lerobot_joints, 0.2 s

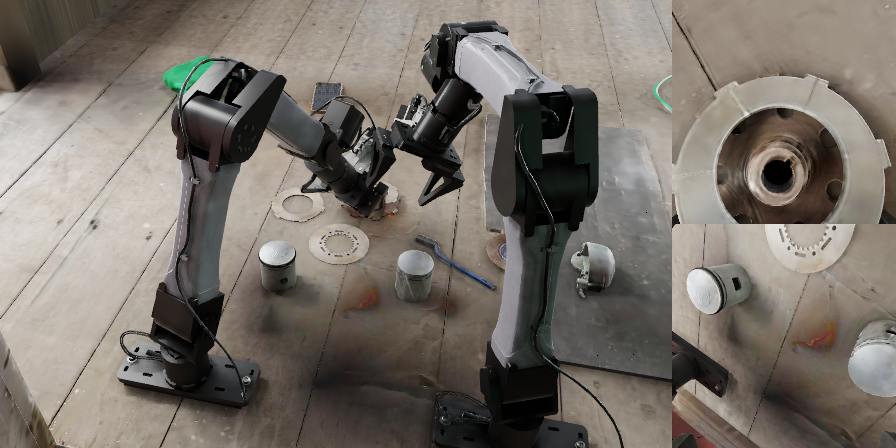R joints 23 102 99 -85 -27 3, 269 -25 189, -18 42 -89, 31 -84 -46, 92. L joints -19 113 66 -6 8 9, 444 60 19, 51 -31 -80, -51 -86 1, 88. Camera -506 -101 787, 74 16 -66, 22 -98 0
{"right_j1.pos": 23.4, "right_j2.pos": 102.4, "right_j3.pos": 98.7, "right_j4.pos": -85.5, "right_j5.pos": -26.7, "right_j6.pos": 3.0, "right_grip.pos": 100, "left_j1.pos": -18.6, "left_j2.pos": 113.1, "left_j3.pos": 65.7, "left_j4.pos": -5.8, "left_j5.pos": 7.9, "left_j6.pos": 8.5, "left_grip.pos": 96}

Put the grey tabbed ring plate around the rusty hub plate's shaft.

{"right_j1.pos": 23.4, "right_j2.pos": 102.4, "right_j3.pos": 98.7, "right_j4.pos": -85.5, "right_j5.pos": -26.7, "right_j6.pos": 3.0, "right_grip.pos": 100, "left_j1.pos": -18.4, "left_j2.pos": 113.1, "left_j3.pos": 65.1, "left_j4.pos": -5.9, "left_j5.pos": 7.8, "left_j6.pos": 8.8, "left_grip.pos": 90}
